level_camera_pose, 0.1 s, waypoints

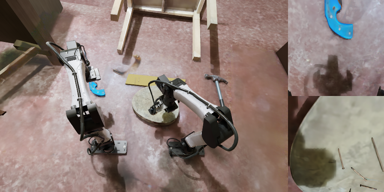R 149 808 363, 2 100 3, -48 -2 88, 22. L -277 673 454, -9 97 21, 94 1 33, 90. Camera 915, 2 88 48, 100 -2 0
R537702341502600503452498588022 L431668363491597521594501533090

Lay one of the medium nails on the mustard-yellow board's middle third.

R535704340501600500440500580021 L431668363492597521595501533092
